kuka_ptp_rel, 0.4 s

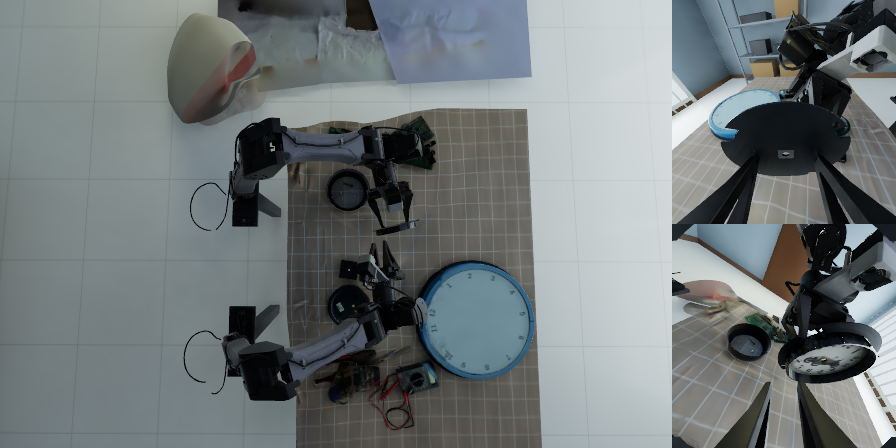R joints 17 117 86 -18 -70 -79, 404 60 186, -5 97 -25, 85 17 49, 29. L joints 8 113 88 -40 74 70, 439 129 205, 24 -93 -27, -97 -23 -9, 62. Camera 291 49 1027, 0 8 -100, 100 0 0

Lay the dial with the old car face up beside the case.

R: PTP_REL {A1 2.66, A2 0.73, A3 -0.72, A4 6.35, A5 1.78, A6 5.16}
R: GRIP(27.6)
L: PTP_REL {A1 0.00, A2 0.00, A3 0.03, A4 -0.06, A5 0.00, A6 0.00}
L: GRIP(44.6)
